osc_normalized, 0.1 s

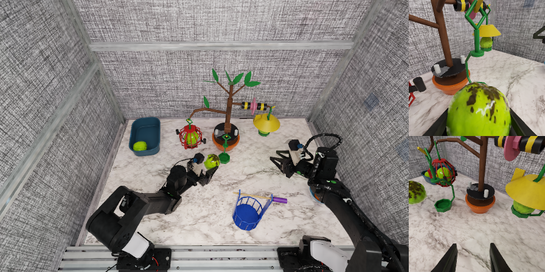R 331 -219 213, 71 63 -31, 68 -74 3, 39. L 326 49 170, 68 -72 -11, -73 -69 -1, 61. Camera -123 70 887, 64 0 -77, 0 -100 -1

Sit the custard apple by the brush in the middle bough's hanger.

[-0.002, 0.000, 0.002, 0.000, 0.000, 0.000, 0.13, 0.000, 0.000, 0.000, 0.000, 0.000, 0.000, -0.17]
